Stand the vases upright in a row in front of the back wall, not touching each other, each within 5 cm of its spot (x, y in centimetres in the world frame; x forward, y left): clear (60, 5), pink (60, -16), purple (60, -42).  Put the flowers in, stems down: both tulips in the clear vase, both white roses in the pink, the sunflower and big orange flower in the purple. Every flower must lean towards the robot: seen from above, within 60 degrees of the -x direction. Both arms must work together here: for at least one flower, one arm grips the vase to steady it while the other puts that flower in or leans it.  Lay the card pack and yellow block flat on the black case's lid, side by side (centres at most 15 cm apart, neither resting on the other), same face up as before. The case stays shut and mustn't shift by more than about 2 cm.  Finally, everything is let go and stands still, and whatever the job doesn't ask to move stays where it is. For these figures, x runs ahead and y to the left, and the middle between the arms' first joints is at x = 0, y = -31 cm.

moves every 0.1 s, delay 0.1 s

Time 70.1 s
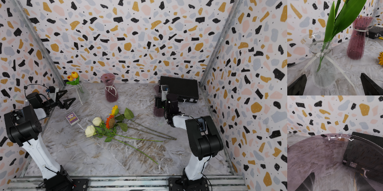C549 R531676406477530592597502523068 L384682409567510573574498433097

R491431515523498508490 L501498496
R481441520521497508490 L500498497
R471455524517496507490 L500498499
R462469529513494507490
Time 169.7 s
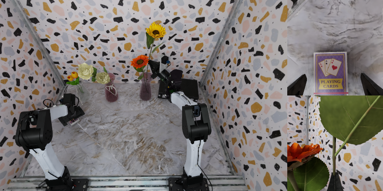C549 R510622422430468564569492572001 L384713384466586537573500568097

R501546505 L499506497
R501546505 L500504498
R501544504 L500502499500500500460
R501543504 L500500500501500500460
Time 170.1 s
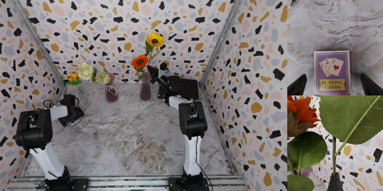C549 R510634424430467564569492571001 L383714383466587536574500567088

R502540503 L500499501501500500460
R502538503 L500499501501500500460
R502529501 L500499501501500500460
R502522500 L500499501501500500460
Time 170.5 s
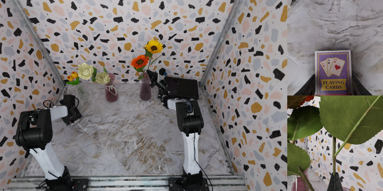C549 R510643426431467564569492571001 L383714383466587537574500567060

R502514499498499500528 L500486501
R502512499498499500528 L500473500
R502513500497499499518 L513467498
R502515500496500499500 L526461496
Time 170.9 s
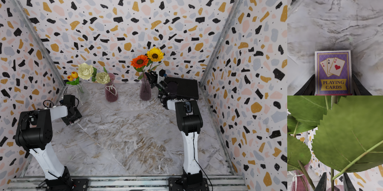C549 R510644425431465563569491572028 L384714382467587535574501567060

R501515500496500499500 L527461500
R500513500497499499500 L534467500503499500490
R500507501 L534474498503497501490
R499503500 L537479494503496501490
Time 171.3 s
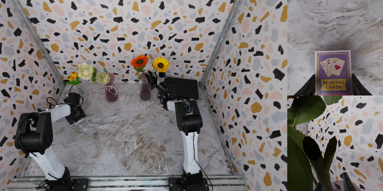C549 R510647425430468564569493572028 L394709381469588535576501565060

L529479496504496502490
L529479496504495502490
L529481495504494502490
L534483493504494502490
